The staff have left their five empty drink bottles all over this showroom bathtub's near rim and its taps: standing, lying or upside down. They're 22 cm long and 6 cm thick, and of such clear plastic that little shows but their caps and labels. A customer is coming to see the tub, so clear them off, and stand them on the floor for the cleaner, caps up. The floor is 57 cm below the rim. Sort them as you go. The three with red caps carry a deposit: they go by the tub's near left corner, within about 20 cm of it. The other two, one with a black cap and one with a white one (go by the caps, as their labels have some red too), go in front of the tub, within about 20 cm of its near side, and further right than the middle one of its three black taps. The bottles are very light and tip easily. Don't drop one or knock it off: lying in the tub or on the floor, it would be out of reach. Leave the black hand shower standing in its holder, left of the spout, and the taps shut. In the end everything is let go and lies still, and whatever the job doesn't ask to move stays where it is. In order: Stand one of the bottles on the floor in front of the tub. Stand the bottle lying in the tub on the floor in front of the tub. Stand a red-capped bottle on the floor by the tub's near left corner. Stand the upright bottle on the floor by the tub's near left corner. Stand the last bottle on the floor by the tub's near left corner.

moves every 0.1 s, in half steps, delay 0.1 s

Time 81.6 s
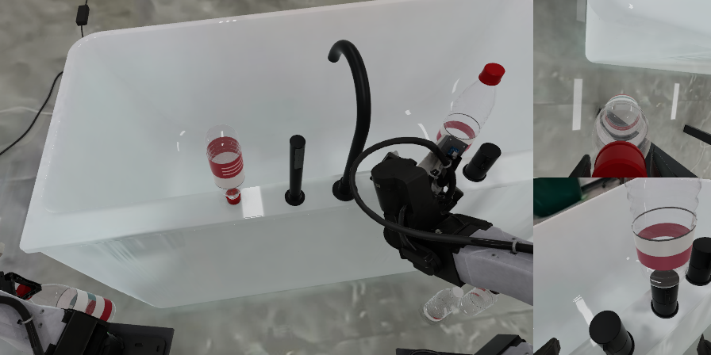C557 R566644347540534585585521452091 L375689306532585541588457519039

R524508504500504483500 L445558499509506504490
R523512501495504482500 L464546500507506500490
R523514501495504482500 L471550507506508502490
R522512503497504483500 L469560513507510504490
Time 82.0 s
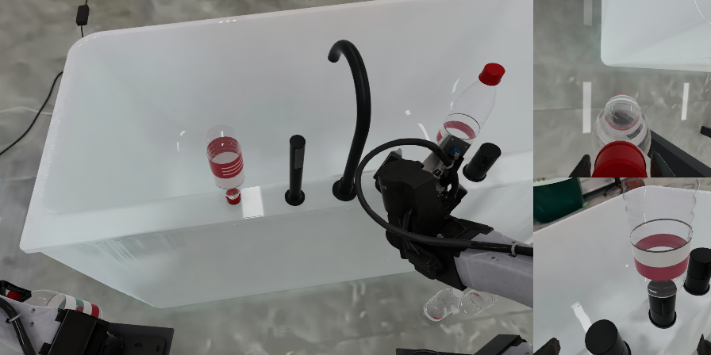C557 R567643348541529587586520453091 L365696306529586541591462516039

R522514503496504481500 L466574518507512504490
R519516501495504482500 L485558514506510499490
R519518501494504481500 L491560523507512500490
R522518500495506482500 L491566535508516503490
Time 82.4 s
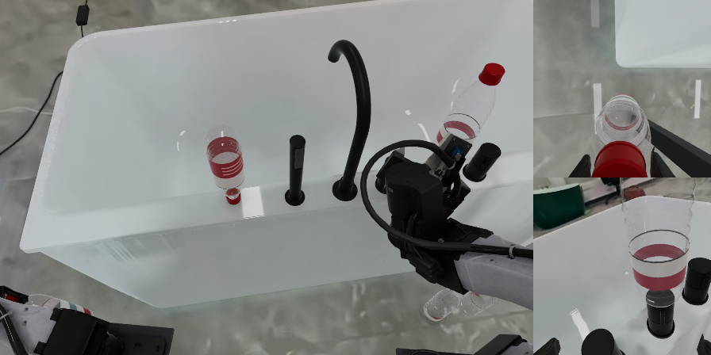C557 R569642348542524588587519454091 L358706307526588541594467511039

R523516501495506482500 L491580545507520504490
R521520502492504483500 L508564534506516499490
R521518502492504483500 L510562536506516499490
R519518501494504484500 L505566542507516504490
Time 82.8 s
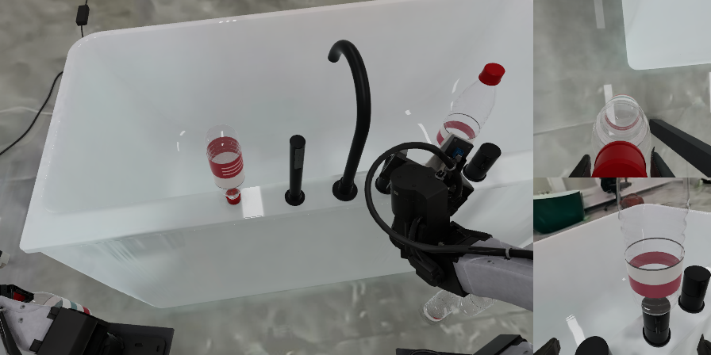C557 R571641349543520588587516453091 L354717312524589539596473502039

R519518501494504484500 L503578553507520507490
R516518501493504486500 L518564541506516499490
R518518502494504484500 L522564539504516498490
R518516502496504485500 L516568545505516503490
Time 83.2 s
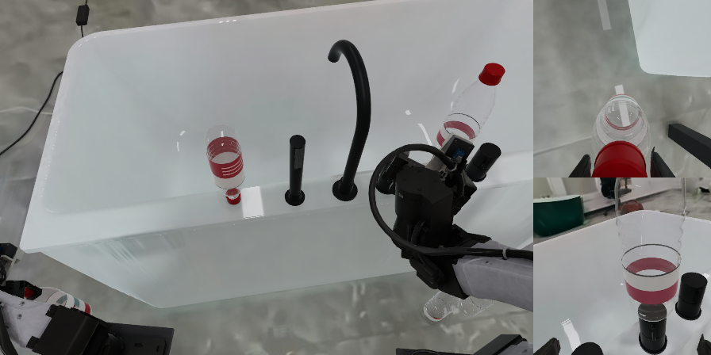C557 R572641349544517588587514454091 L351726318521590539598480494039

R521520502492506483500 L515578553507518507490
R517520500491504484500 L526564540504514501490
R517518500493504486500 L531566536503514499490
R519518501496504485500 L525572541505514503490
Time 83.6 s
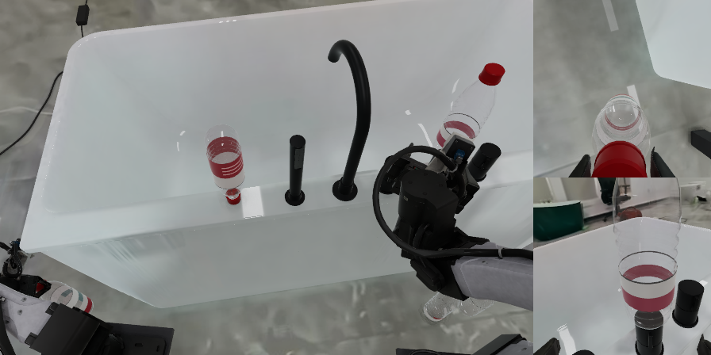C557 R573640350545513588588512453091 L350735325517591539598488485039

R518518502494504484500 L524582550505518506490
R516522501491504484500 L534568535503514499490
R515520503491504484500 L539572529504512498490
R515518503493504486500 L532578531504512501490
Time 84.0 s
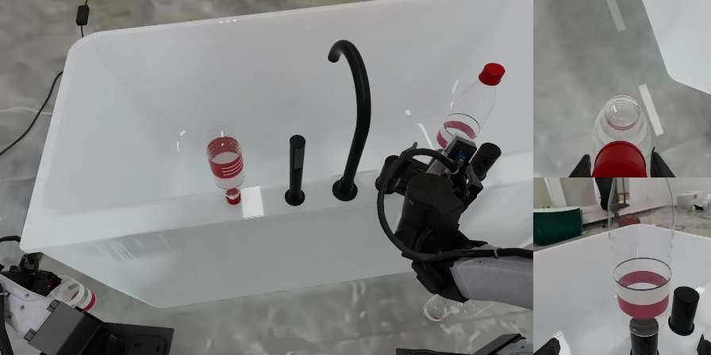C557 R575640350546509588588510453091 L349746333513591539597496477039

R518520502493504486500 L532590534506514502490
R513520502492502487500 L541570521502512497490
R513520502493502486500 L543572512502508494490
R512518503495500487500 L533572508502506494490
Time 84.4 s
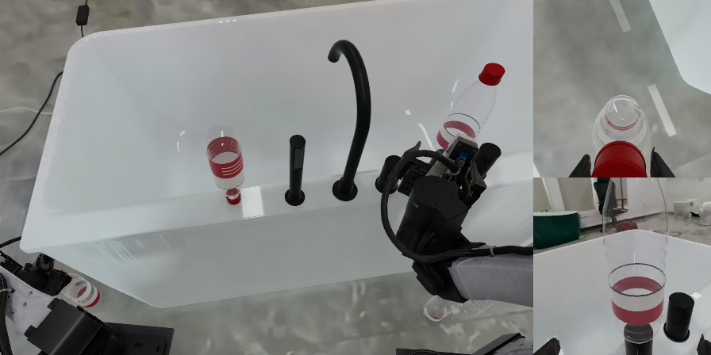C557 R577639350548505588587508452091 L350756337511591540596501472039

R514520505493500486500 L530576509503506495490
R509522504492500487500 L540558501501504491490
R505520506492500487500 L540552498501504491490
R505520506491500489500 L534546499501504491490
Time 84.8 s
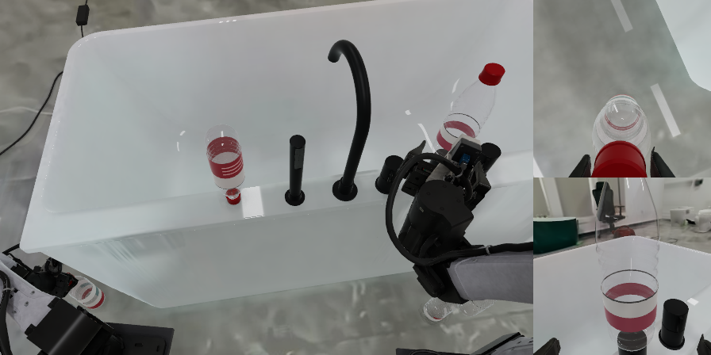C557 R579639350549502587587507451091 L350764338510591540596502471039

R507520504491500489500 L532548500503502492490
R507518504494498491500 L538546497501502491490
R505520506494498491500 L539542495501502491490
R503522507492498490500 L538538497500502490490
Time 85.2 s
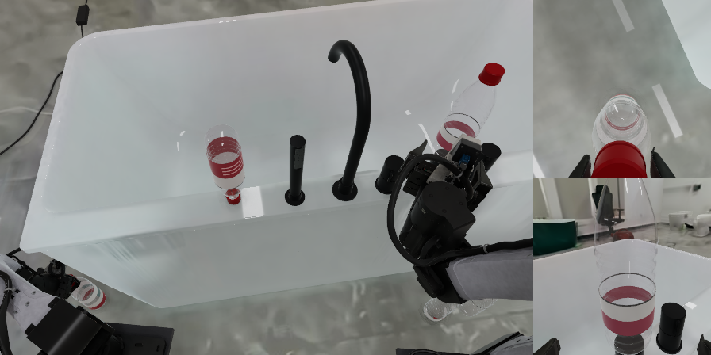C557 R580638350549500587587505451091 L349769339509591541596503471039

R503520507492498490500 L536536498502502489490
R504520505491498492500 L537536496502502489490
R505520506491498492500 L541536494501502488490
R504520505493498493500 L543532493501502488490
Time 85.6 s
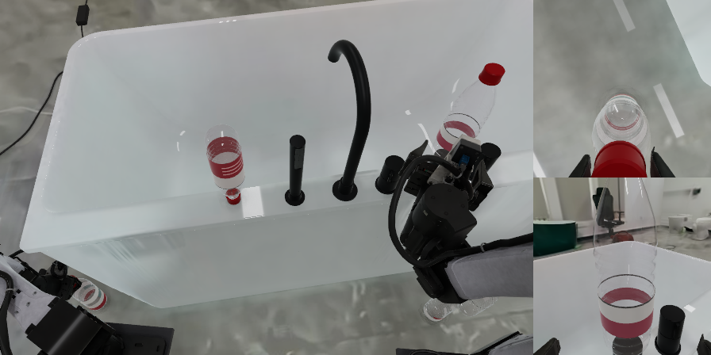C557 R580638350549499587587503451091 L349772339509591541595504471039

R501518506493498493500 L541526494501502488490
R501520506492498494500 L539522495501502488490
R501520506492500494500 L537520496502502489490
R501516503493500496500 L541520494501502488490
